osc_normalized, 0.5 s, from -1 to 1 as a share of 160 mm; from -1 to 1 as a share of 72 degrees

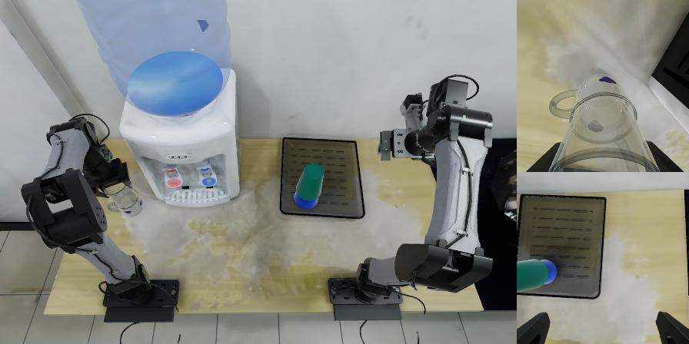R 275 -364 305, 45 -2 -89, -3 -100 1, 92. L 274 402 119, -2 -11 -99, 38 -92 10, 66. Camera -180 2 916, 54 -2 -84, -1 -100 1

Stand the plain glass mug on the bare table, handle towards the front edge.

[0.000, 0.000, 0.000, 0.000, 0.000, 0.000, -1.00, -0.182, -0.116, 0.258, -0.056, -0.098, -0.114, 0.44]
